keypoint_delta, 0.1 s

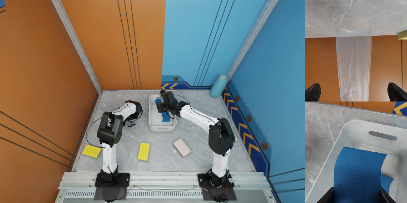R 53 724 556, -34 70 63, 92 12 37, 55. L -284 763 463, -88 47 9, -10 0 -100, 94. Camera 881, -1 77 64, 100 1 0

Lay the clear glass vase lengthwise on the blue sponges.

R497504500521503510487498493 L496503502501500496501500505
